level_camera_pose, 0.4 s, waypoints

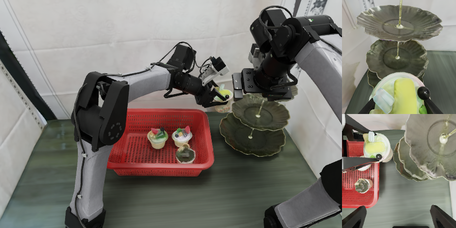R 225 373 508, -1 89 45, 100 1 -1, 92. L 169 454 621, 90 44 7, 9 -3 -100, 53. Camera 679, 0 65 76, 100 0 0
R556593377499589545600501499092 L542614405590544507509497400053

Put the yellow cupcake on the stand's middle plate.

L555615409590542510512499401012
